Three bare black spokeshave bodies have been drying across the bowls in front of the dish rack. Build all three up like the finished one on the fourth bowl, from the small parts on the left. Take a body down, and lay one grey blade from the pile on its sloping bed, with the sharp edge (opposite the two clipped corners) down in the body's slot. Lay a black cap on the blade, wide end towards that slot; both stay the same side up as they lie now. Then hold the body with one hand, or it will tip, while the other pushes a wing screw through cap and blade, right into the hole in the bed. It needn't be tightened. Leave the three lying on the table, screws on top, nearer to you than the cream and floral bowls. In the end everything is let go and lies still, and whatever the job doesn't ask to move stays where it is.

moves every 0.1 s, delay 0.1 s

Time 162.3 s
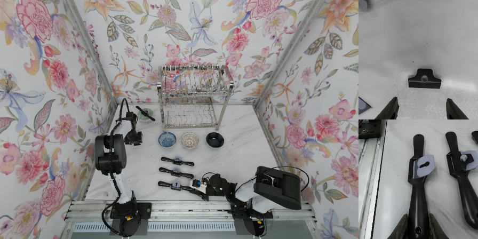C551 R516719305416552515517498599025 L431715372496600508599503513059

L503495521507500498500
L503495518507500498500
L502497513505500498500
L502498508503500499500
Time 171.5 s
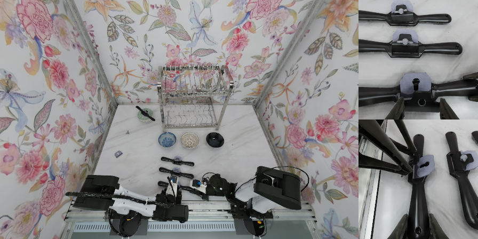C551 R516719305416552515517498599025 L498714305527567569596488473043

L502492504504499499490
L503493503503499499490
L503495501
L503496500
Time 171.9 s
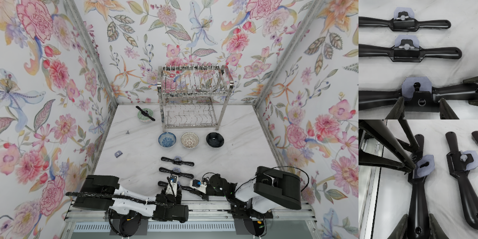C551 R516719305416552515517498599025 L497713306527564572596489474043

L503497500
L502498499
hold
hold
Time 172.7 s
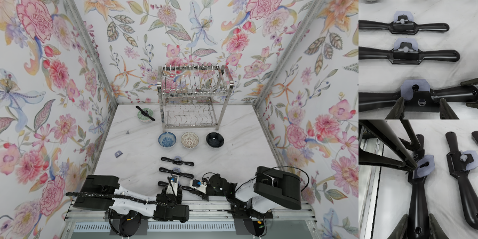C551 R516719305416552515517498599025 L498712307527563573596489474043

L503512501497502500490
L500515498497503500490
L497517497496502501490
L495518497496502501490
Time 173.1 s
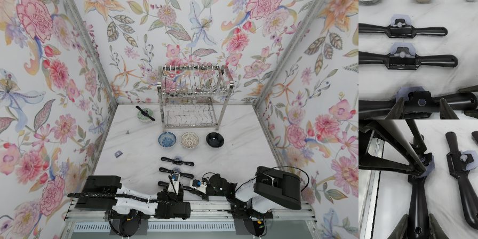C551 R516719305416552515517498599025 L500713309528562573596488474043

L495515498496502501490
L494513498497502501490
L492511498497501501490
L492510498497501501490
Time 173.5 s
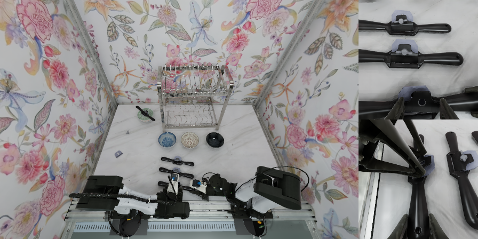C551 R516719305416552515517498599025 L499715309527563573596488474043

L491509498497501500490
L490508498497501500490
L492506498496501500490
L495505498496501499490
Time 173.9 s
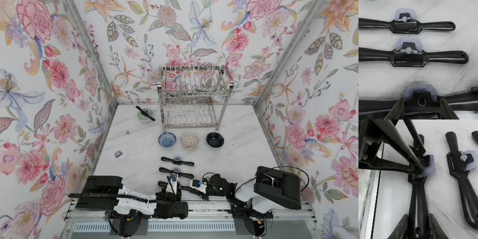C551 R516719305416552515517498599025 L497715309527563573596489474043

L495507498497502500490
L495508497497502501490
L495508497497502501490
L497507497496502500490
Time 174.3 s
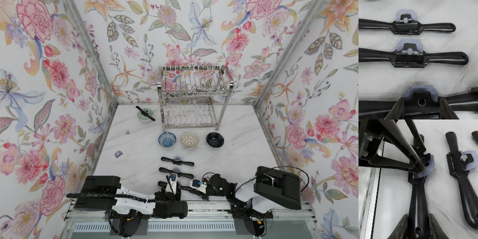C551 R516719305416552515517498599025 L497715309527563573596488474043

L496506497497501501490
L497505498
L497504499
L497504499
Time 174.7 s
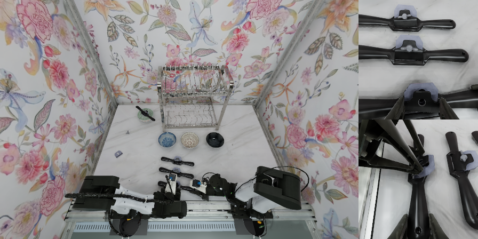C551 R516719305416552515517498599025 L497716308529564571595487473043

L497503500
L497503500
L497502500
L497502500
L497502500
L497502500
L497502501
L499501500500500500514
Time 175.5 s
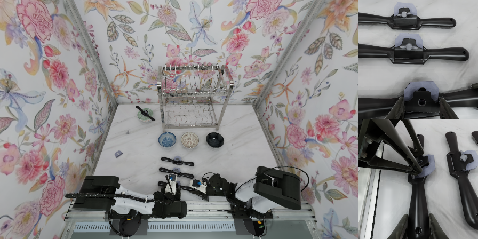C551 R516719305416552515517498599025 L497716308529565571595487473043

L501500499500500500512
L500500499500500500509
R501501500 L497502500
R501501500 L496495499
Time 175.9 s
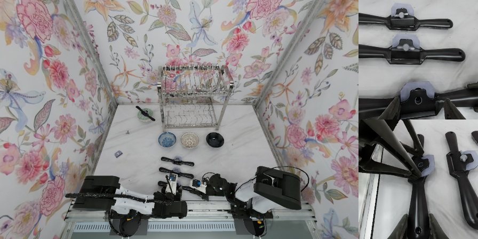C551 R516719305416552515517498599025 L498716308530564571595485473054

L496488497
R501501499 L488477499
R501501499 L485466501499498500500
L483465511499498497486
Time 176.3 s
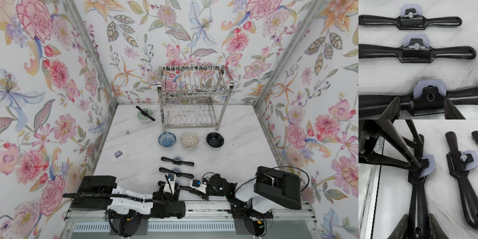C551 R516719305416553515517498599025 L492713308525566571596492474054

L480471521499498497486
L475481528499498499492
L482490520
L484494519499504502500
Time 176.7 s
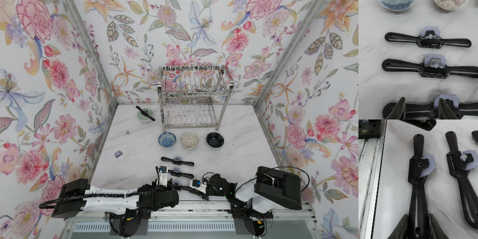C551 R516719305416553515517498599025 L484706315522566572597487481041

L485493522499505502500
L481492528499504501500
L492489521501506498500
L497488522501508497500
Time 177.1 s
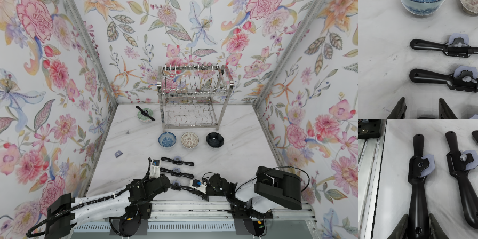C551 R516719305416553515517499599025 L473707323515569571599492487041

L496489526502508497500
L489488534503506496500
L499485527505508495500
L502482530506510495500
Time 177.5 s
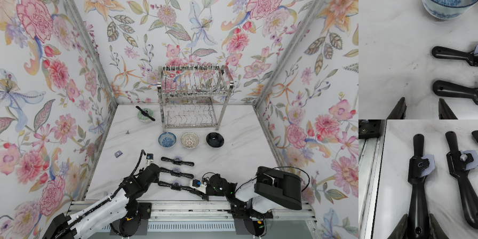C551 R516719305416553515517499599025 L464709330510573567599494491041

L501480534507510495500
L491480542508506495500
L499476538510508495500
L501471542512509495500
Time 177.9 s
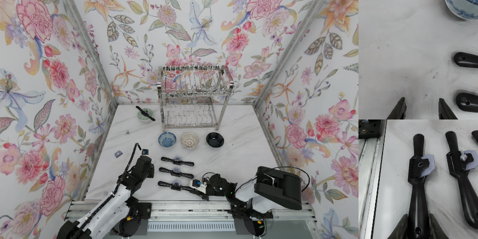C551 R516719305416553515517499599025 L456712335508578562600495494041

L498467548514508495500
L490464557515505496500
L495463551516506497500
L495463553517507497500
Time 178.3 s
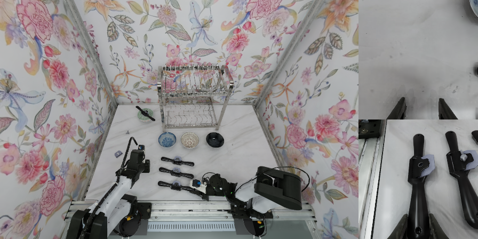C551 R516719305416553515517499599025 L450715341507582557600495495041

L490463555518506498500
L482465561517504499500
L488465554517504500500
L487465555517505500500
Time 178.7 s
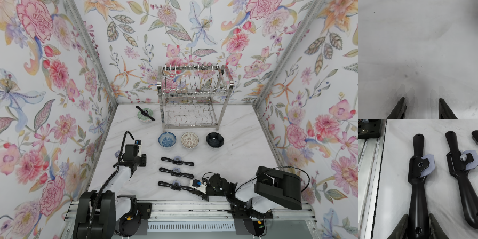C551 R516719305416553515517499599025 L444715350507582556600494496041

L484466556517504501500
L476469561516503501500
L482468553516503502500
L481468554516504502500
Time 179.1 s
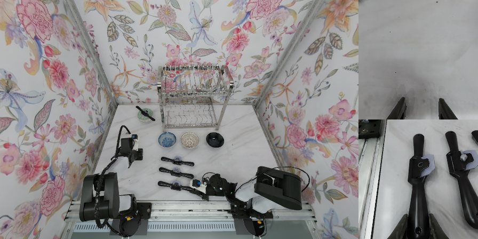C551 R516719305416553515517499599025 L436716360506583556600494498041

L479469555516504503500
L473472560515502503500
L479472552515503503500
L479471552515503503500
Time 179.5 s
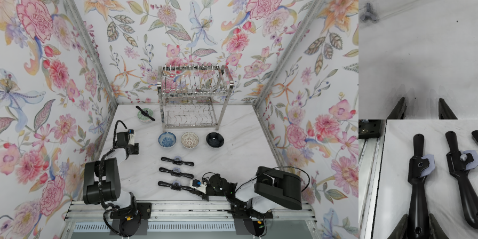C551 R516719305416553515517499599025 L430716368505583556600495499041

L476472554514503503500
L470474559513502503500
L476475550513502503500
L479476545513503503500
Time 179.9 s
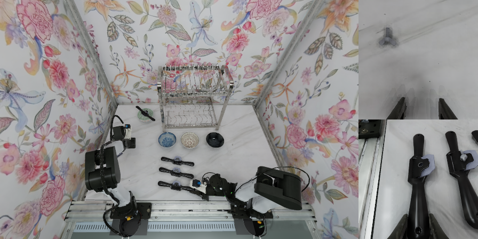C551 R516719305416553515517499599025 L422717378503582557600496501041

L482478541512503503500
L481478543512503503500
L482477540512503503500
L485476535511503502500
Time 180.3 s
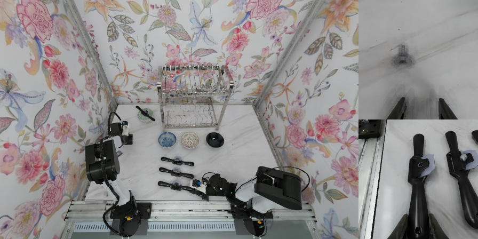C551 R516719305416553515517499599025 L417718384501582557600497501041

L488477532511503502500
L490478530511503502500
L491479529511503502500
L491479529511503502500
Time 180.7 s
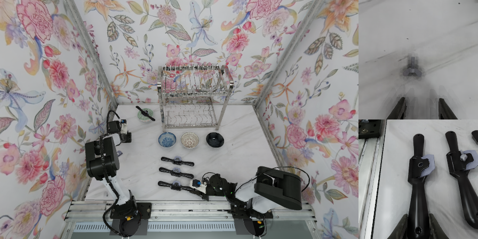C551 R516719305416553515517499599025 L414719388501582557600498502041

L490478530511503502500
L490477529511503502500
L492477527511503502500
L494477525511503502500
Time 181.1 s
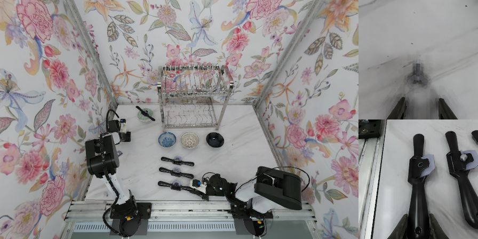C551 R516719305416553515517499599025 L412720390501582557600498502041

L496477523511503502500
L496477523511503502500
L496477522511503502500
L496477522511503502500
L496478521510502502500
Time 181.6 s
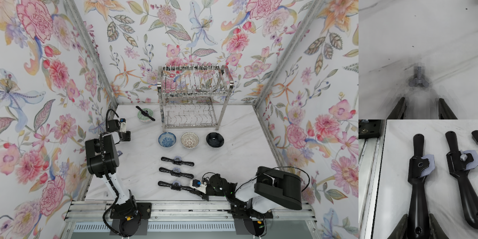C551 R516719305416553515517499599025 L412719391501581558600498501041

L496482517509502502500
L498489511506501501500
L499495505503501501500
L499498501
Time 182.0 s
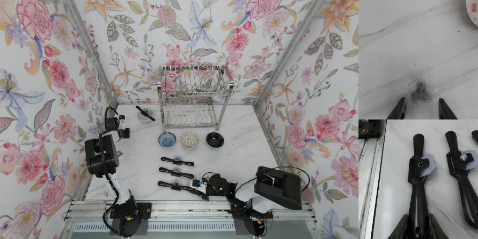C551 R516719305416553515517499599025 L411715396501577564600499499041

hold
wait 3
L500506499500498500500
L500510499500497500500
L500513499499496500500
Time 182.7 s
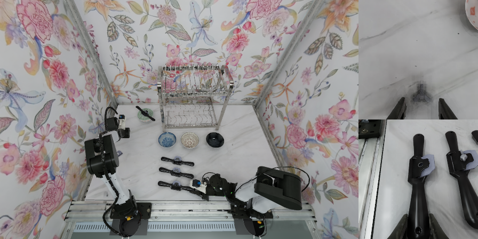C551 R516719305416553515517499599025 L410714397501576565600500499041

L501518496498496499500
L501519494497496499500
L501520493497496499500
L501520493497496499500
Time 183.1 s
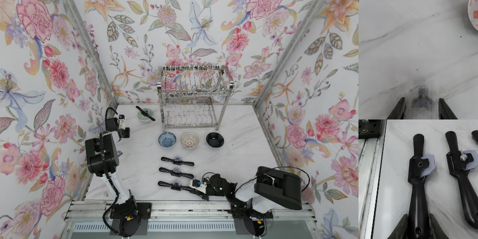C551 R516719305416553515517499599025 L410715398500574567600500500041

L502521493497497500500
L502520492496497500500
L501517492496497500500
L501514492496497500500
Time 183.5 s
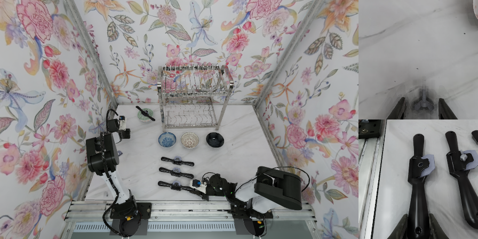C551 R516719305416553515517499599025 L410718398500574567600500500041

L501512492497497500500
L501512492497497500500
L501513492496497499500
L501511493497497499500
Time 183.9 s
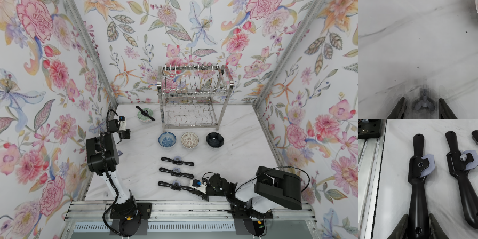C551 R516719305416553515517499599025 L410719397499575566600500501041

L501507496
L501505497
L502505497
L502505496
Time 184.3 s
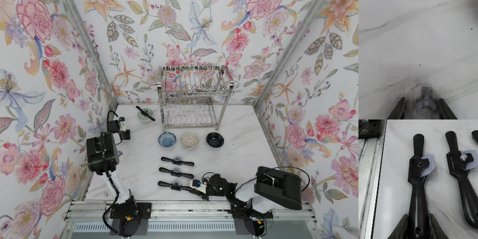C551 R516719305416553515517499599025 L409720397498575566600500503041

L502505496
L502504496
L502504496
L502504496
L502504496
L502504496
L502504496
L502504496
L505500496
L507496495
L507496495
L507496495
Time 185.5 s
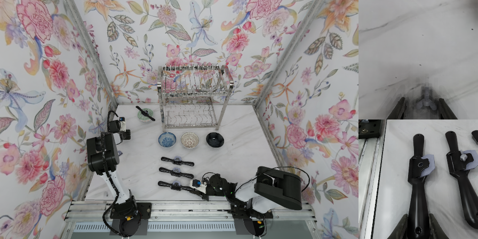C551 R516719305416553515517499599025 L409720397497575566600500504041

L506496496
L505496496
L504500497
L502505499
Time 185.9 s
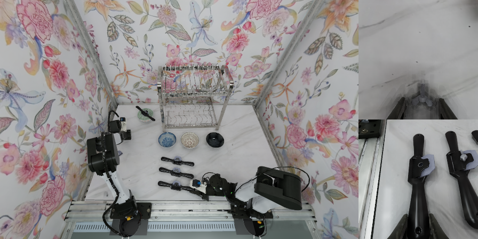C551 R516719305416553515517499599025 L411720396497576565600500504041

L501504500
L501504500
L501504500
L501504500
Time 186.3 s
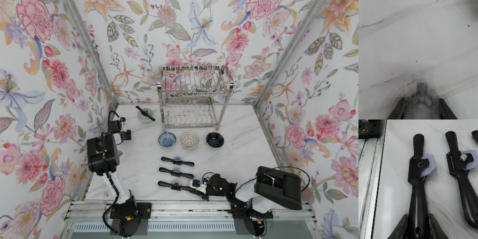C551 R516719305416553515517499599025 L411720396497576565600500504041

L501504500
L501504500
L501504500499501500471
L501504500499501500471
L501504500500501499484
L501504500499501499489
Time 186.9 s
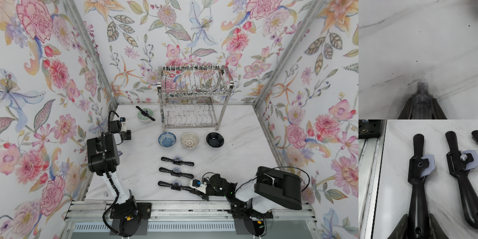C551 R516719305416553515517499599025 L411720396497576565600500504024

L501504500500501499489
L501504500500501499489
L501497500
L501490500
L503477497499501499490
L505465495498501499490
L514462486496501500490
L520459482498501501490
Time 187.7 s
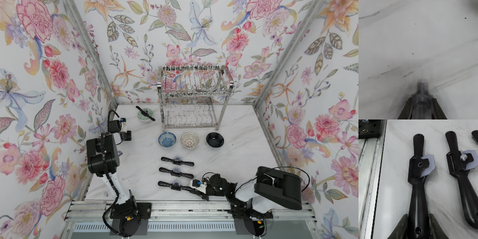C551 R516719305416553515517499599025 L413720392500580560600498503024

L522455481501501503490
L512460488504500504490
L510466487503498504490
L512472485502498504490
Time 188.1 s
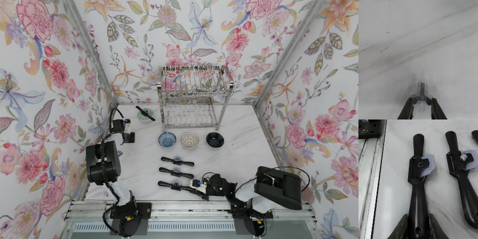C551 R516719305416553515517499599025 L422714383504585553600496499024

L518473479501498504490
L513471487504498504490
L511471488504498504490
L512473486503498504490
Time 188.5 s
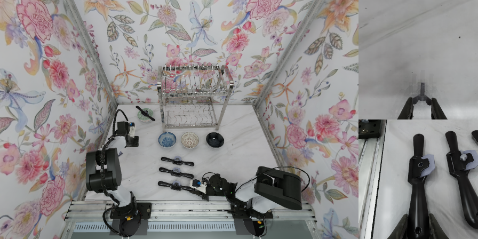C551 R516719305416553515517499599025 L430713374505588546600496497024

L518476480501498504490
L513476487502498503490
L512477486502498503490
L513479484501497503490
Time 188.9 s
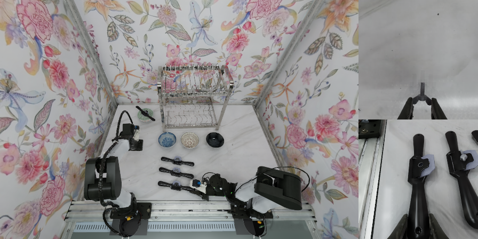C551 R516719305416553515517499599025 L438711365506591540600496494024

L518480478500498504490
L514479486501498503490
L513480485501497503490
L514482483500497503490
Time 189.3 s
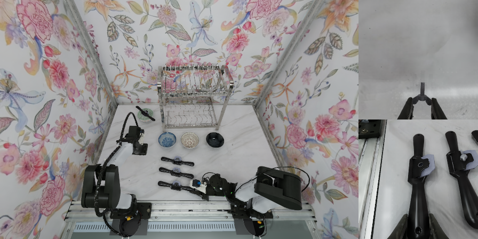C551 R516719305416553515517499599025 L446710356506594533600497492024

L519482478499498503490
L515482485501498502490
L514484484500496502490
L516485482499496502490
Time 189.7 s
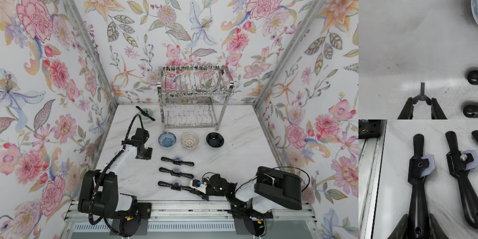C551 R516719305416553515517499599025 L453708347506597525599497489024

L521485477498497502490
L515484484500497502490
L515484484500496501490
L517485483500496502490
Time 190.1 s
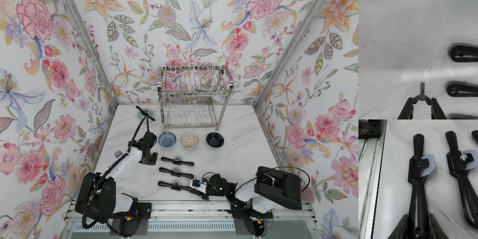C551 R516719305416553515517499599025 L460708337504599515599498487024

L523484480500497501490
L519483488502497500490
L518482489502495500490
L522482487501496500490
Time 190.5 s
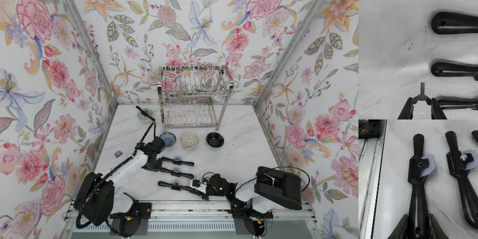C551 R516719305416553515517499599025 L467708327502600506599499485024

L529481483500497499490
L524482490502496498490
L524484490501495498490
L527487486499495498490
